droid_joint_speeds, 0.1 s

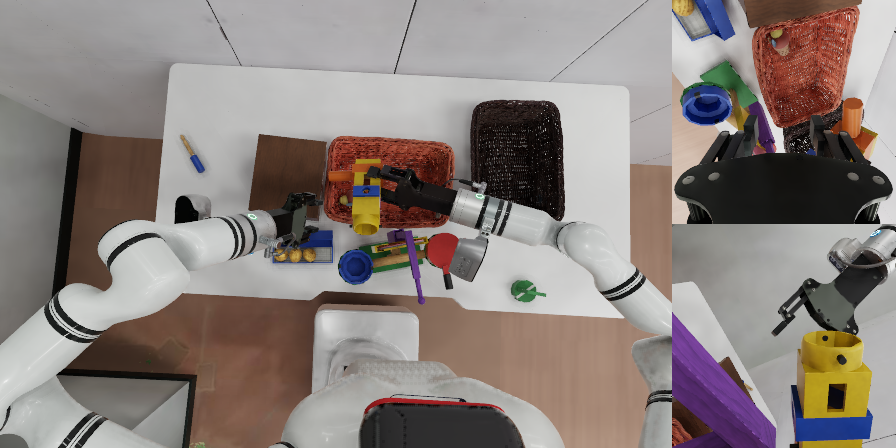R joints 37 86 54 83 130 -31 36, 406 51 292, 29 92 -28, 44 14 89, 44. L joints -37 -45 -66 -108 -107 60 59, 339 165 292, 24 -47 -85, 93 -13 33, 43. Camera 275 115 955, 8 1 -100, 5 -100 -1

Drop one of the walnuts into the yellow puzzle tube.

[0.04, 0.03, 0.04, -0.22, 0.12, -0.19, -0.02, 1.00, -0.06, -0.12, 0.10, 0.02, 0.09, 0.09, 0.14, 0.27]
